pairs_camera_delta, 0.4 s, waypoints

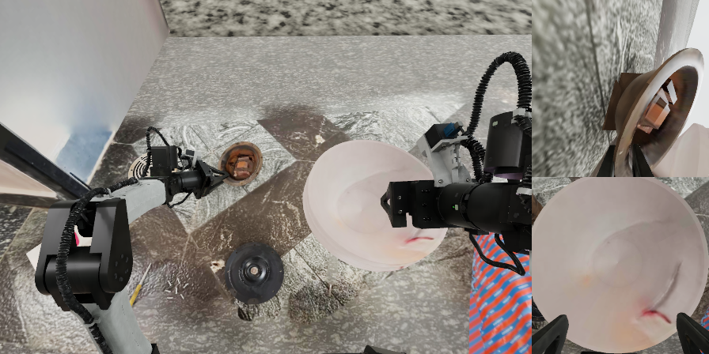R 255 41 430, -3 4 100, 100 -4 4, 94. L -128 0 757, 76 -11 65, 41 -69 -60, 15. Camera 698, 0 -51 -86

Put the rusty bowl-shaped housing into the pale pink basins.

R: position x=-2 y=-2 z=-9 rotation rx=+1.2 ry=-0.4 rz=+0.1 | L: position x=-4 y=+56 z=-25 rotation rx=-5.1 ry=+14.1 rz=+18.7 grip=-15
